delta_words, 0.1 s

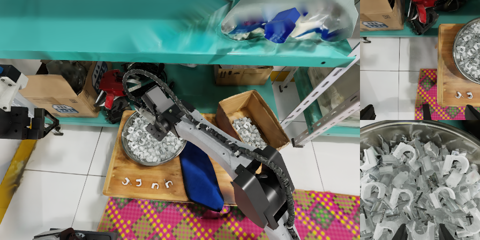R -104 623 296, -37 89 27, 60 1 80, 35. L -359 392 206, 4 89 46, 100 -1 -7, 93. Camera 686, -3 89 46, 100 3 0

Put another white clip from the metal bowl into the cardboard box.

R right 1 down 2 tipaway 0 open 1 L right 0 open 1
